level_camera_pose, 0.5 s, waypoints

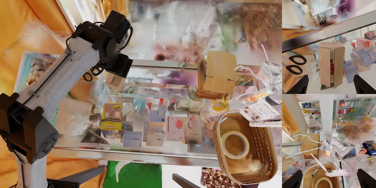R 372 423 65, 10 53 84, 99 -1 -11, 95. L -92 647 289, 5 99 14, 93 1 -36, 79. Camera 739, 0 96 28, 100 0 0
R593606266510553584599499489095 L477662322505599514593501464079

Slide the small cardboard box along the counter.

L477677321503599511593501464079
